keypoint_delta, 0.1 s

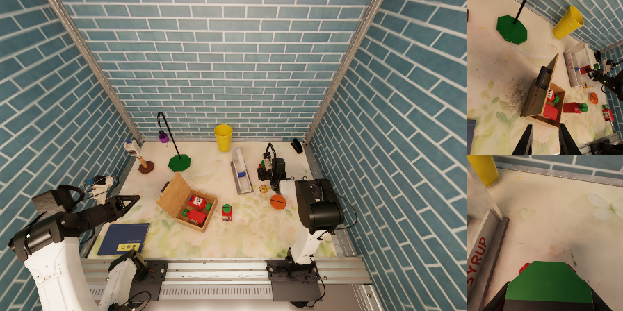R 174 743 529, -21 57 79, 97 0 26, 68. L -345 531 241, 42 57 71, 81 -58 -1, 27. Camera 801, 1 77 64, 100 -1 0

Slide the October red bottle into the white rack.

R497501500507501502499502498 L500500500497502500504497500
